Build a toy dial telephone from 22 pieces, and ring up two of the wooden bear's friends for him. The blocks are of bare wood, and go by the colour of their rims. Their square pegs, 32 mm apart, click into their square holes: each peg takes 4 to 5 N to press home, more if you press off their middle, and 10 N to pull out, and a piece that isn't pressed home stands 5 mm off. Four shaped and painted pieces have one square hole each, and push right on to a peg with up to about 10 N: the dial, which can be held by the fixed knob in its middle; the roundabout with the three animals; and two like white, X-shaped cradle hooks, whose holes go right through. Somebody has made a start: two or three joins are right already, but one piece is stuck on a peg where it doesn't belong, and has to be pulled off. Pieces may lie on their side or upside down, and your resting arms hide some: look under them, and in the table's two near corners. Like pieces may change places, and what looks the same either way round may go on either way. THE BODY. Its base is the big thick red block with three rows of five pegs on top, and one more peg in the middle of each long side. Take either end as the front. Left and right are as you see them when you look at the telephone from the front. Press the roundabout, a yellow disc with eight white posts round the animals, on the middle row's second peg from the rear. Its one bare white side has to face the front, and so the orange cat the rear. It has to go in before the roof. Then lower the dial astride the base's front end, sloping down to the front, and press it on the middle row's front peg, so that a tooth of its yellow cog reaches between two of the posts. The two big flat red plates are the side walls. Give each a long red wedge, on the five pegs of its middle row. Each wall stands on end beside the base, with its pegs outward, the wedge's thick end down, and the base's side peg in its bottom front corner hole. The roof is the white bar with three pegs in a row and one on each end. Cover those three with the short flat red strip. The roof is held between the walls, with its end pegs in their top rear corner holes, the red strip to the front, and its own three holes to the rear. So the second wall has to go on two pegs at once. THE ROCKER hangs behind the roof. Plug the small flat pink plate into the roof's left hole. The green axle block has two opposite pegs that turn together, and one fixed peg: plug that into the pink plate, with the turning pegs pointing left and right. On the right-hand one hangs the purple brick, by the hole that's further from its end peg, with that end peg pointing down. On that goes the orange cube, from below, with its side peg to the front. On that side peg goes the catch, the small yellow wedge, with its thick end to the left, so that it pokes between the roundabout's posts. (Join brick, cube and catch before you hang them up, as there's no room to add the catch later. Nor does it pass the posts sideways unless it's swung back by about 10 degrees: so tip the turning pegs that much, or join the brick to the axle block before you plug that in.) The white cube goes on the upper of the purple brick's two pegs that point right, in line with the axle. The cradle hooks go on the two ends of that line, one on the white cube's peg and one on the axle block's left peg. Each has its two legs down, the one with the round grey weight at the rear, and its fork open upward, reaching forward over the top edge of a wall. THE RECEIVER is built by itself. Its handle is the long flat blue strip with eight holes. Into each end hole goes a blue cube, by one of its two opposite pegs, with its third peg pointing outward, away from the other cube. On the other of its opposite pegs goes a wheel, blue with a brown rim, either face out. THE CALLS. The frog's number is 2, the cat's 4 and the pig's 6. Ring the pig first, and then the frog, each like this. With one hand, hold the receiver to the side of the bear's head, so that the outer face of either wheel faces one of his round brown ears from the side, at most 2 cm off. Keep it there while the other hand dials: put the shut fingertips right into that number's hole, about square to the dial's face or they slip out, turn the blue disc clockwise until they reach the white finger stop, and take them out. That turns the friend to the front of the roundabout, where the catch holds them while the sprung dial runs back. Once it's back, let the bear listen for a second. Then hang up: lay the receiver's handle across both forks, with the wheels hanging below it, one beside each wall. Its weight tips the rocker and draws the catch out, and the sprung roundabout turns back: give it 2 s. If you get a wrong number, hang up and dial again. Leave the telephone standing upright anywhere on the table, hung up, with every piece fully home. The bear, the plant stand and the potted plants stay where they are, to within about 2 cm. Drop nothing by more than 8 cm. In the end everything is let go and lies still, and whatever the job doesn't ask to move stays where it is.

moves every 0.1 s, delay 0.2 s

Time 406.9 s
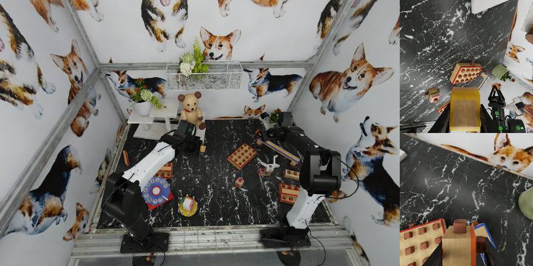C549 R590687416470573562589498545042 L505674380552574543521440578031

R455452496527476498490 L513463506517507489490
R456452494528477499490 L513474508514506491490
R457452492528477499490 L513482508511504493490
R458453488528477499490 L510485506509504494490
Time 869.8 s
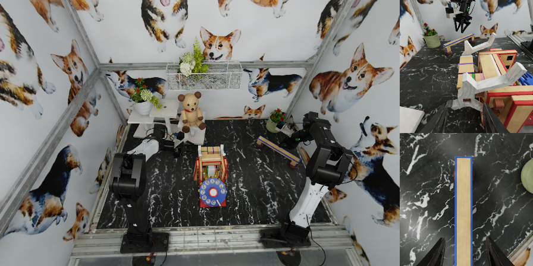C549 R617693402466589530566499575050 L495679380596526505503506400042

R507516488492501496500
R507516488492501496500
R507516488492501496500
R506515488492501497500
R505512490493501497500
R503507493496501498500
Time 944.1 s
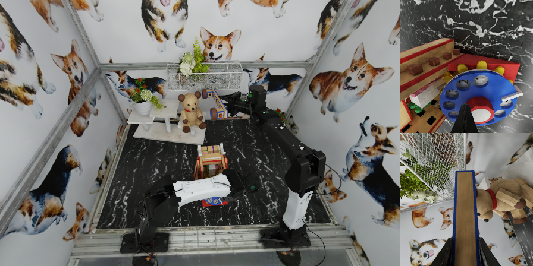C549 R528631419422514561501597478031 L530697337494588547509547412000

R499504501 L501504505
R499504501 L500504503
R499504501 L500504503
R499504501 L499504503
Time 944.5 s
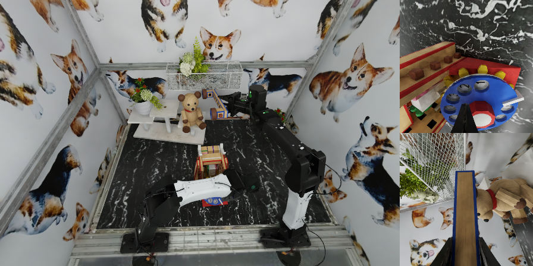C549 R528631419422514561501597478031 L531697337495588548509548413000

R499504501 L499504503
R499503501 L499504502
R499504501 L499504502
R499503501 L499504502
R499503501 L499504503
R499503501 L499504503
R499503501 L499503502
R499503501 L499502502
R499503501 L499502501
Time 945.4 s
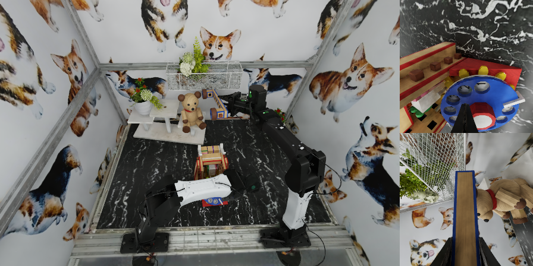C549 R528631419422514561501597478031 L531698338495588548509548413000

R499503501 L499502501
R499503501 L499502501
R500503500 L499502502
R500502500 L499502502
L499502501
L499502501
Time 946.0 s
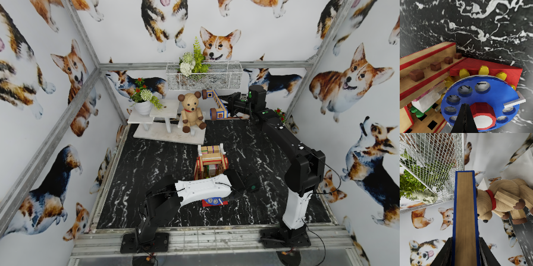C549 R528631420422515561501597477031 L531698338495587548509549413000

L499502501
L499502501
L499502501
L499502501
L499502500
L500507502
L500511504499500500500
L500513506
L500512507
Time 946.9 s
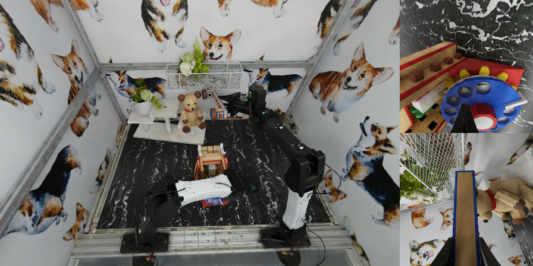C549 R528631420422515561501597477031 L531698338494587549508549413000

L500508508
L500506507
L500506507
L500506505
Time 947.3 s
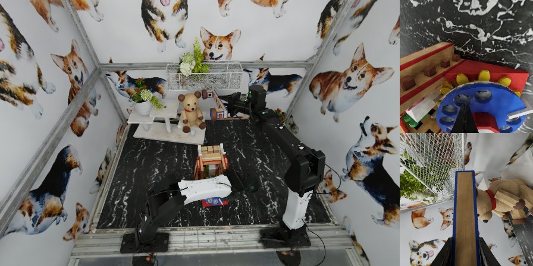C549 R528631420422515561501597477031 L531702340494587549508549413000

L500506505
L500506504
L499505503
L499505503
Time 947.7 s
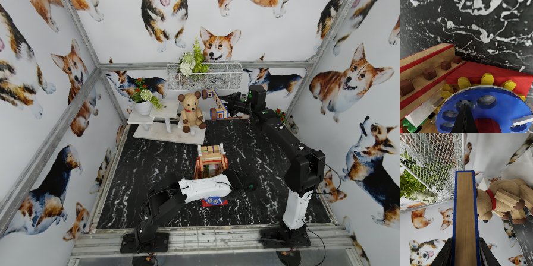C549 R528631420422515561501597477031 L531703341494587549508549413000

L499503502
L499502501
L499502501
L499502501
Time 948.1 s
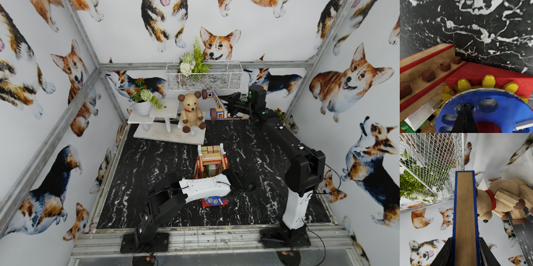C549 R528631420422515561501597477031 L531704342494587549507550413000

hold
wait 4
L501507495498500500500
L502512491497500501500
L503515484496501502500
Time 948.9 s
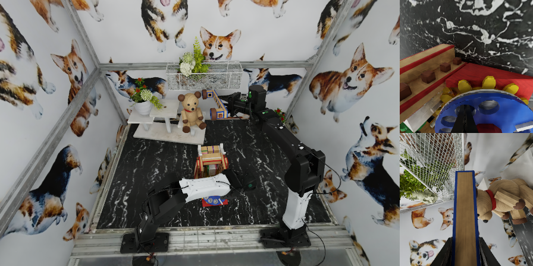C549 R528631420422515561501597477031 L531704342495587549508549413000

L505519478495501502500
L502522475495500503500
L499523474496499504500
L494522473496499505500
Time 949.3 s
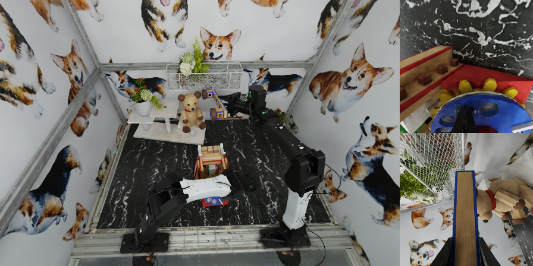C549 R528631420422515561501597477031 L532705340495587548508549413000

L490523473496499505500
L486524473495499505500
L482522476496498506500
L484516481496498505500
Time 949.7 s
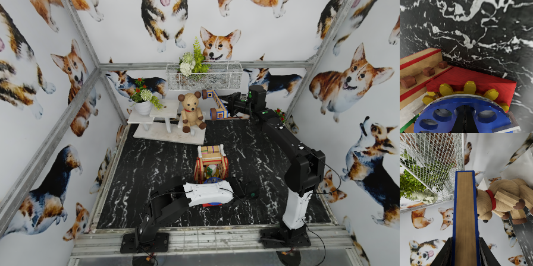C549 R528631420422515561501597477031 L533709335495587549506550413000

L481517481495497505500
L479517480494497506500
L477518479494497506500
L477517481494497507500
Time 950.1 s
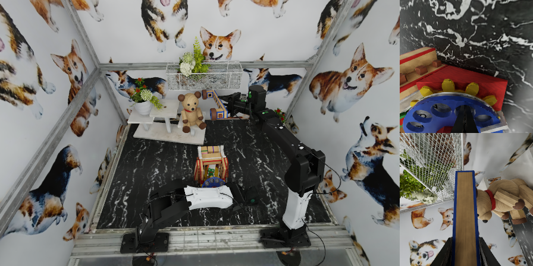C549 R528632420422515561501597477031 L533710333496586551506551415000

L477515484494497507500
L478513488495497507500
L476513487495498507500
L476513488495498508500
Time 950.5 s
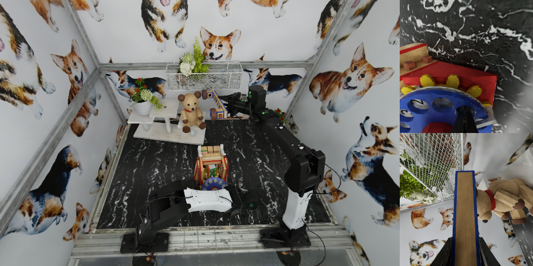C549 R528632420422515561501597477031 L531712329495586550506550414000

L477512488495498508500
L477512489495498509500
L477512489495498509500
L477512489495498509500
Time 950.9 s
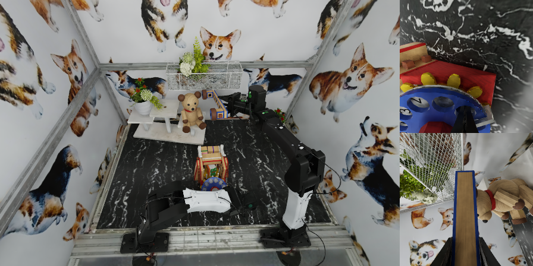C549 R528632420422515561501597477031 L530712329496586550507551414000

L477512489495498509500
L477512489495498509500
L477512489495498509500
L477512489495498509500
L489503494497498505500
L500494499499498501500
L500490496
L500487493
L499483490
L500479487
L500477486
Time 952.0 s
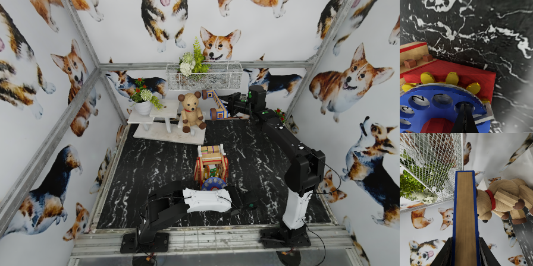C549 R528632420422515561501597477031 L530711329495587550508550414000

L501475484
L501476486
L502477489500499497500
L502479493500499496500
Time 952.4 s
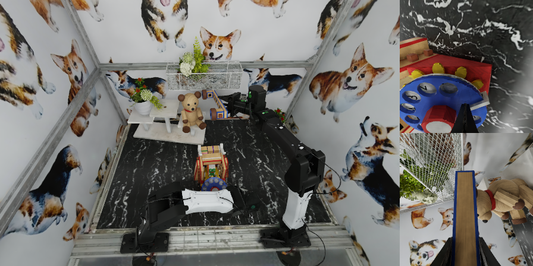C549 R528632420422515561501597477031 L530708326492587549507549413000

L503481495501499496500
L505481495501500495500
L506481495501500495500
L506481496501500495500
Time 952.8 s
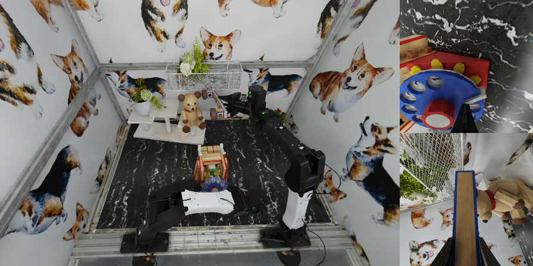C549 R528632420422515561501597477031 L529707325490587548506549413000

L506481496501500495500
L506482496501500495500
L506482496501500495500
L506482496501500494500
L506482496501500494500
L506482496501500494500
L506482496501500495500
L505483496501500495500
L506485496501500495500
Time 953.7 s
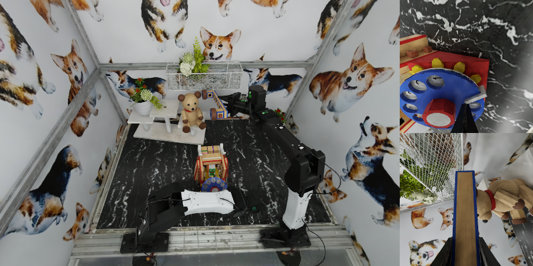C549 R528632420422515561501597477031 L529706325490587548506549413000

L504487497501500496500
L504489497501500497500
L504489497501500497500
L504489497501500497500
